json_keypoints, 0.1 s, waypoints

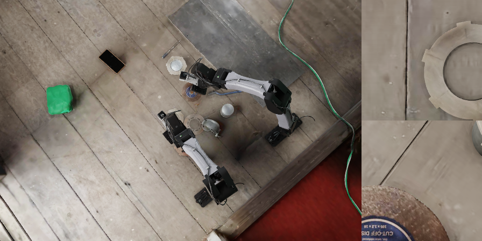R 452 -9 63, 37 27 -89, 60 -80 1, 44. L 350 212 64, 39 3 -92, 4 -100 -2, 0. Camera 167 309 1461, 13 -11 -98, -63 -78 0
{"right": {"points": [407.0, -42.2, 169.0, 432.6, 16.3, 62.4, 471.2, -35.2, 62.9]}, "left": {"points": [303.4, 208.7, 175.1, 350.1, 202.2, 64.3, 349.4, 222.1, 64.6]}}

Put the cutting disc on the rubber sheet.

{"right": {"points": [408.0, -71.9, 186.0, 448.5, -13.1, 84.6, 479.1, -67.7, 84.5]}, "left": {"points": [315.6, 205.2, 192.7, 369.9, 195.9, 85.6, 369.6, 215.9, 85.6]}}
